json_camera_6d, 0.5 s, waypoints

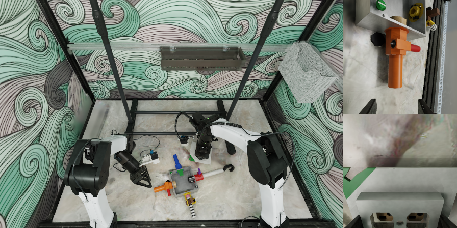R 153 190 873, -2 63 78, 23 -76 61, 76. L -102 307 764, 64 74 21, 21 9 -97, 45. Camera 844, 1 -63 -78
{"right": {"position": [0.153, 0.190, 0.873], "rotation": [-0.974, -0.186, 0.129, 0.226, -0.756, 0.615], "gripper": 0.076}, "left": {"position": [-0.102, 0.307, 0.764], "rotation": [0.742, -0.663, 0.102, 0.213, 0.088, -0.973], "gripper": 0.045}}

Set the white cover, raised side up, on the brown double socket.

{"right": {"position": [0.158, 0.200, 0.884], "rotation": [-0.974, -0.184, 0.132, 0.226, -0.750, 0.622], "gripper": 0.034}, "left": {"position": [-0.102, 0.307, 0.764], "rotation": [0.742, -0.663, 0.103, 0.213, 0.087, -0.973], "gripper": 0.045}}
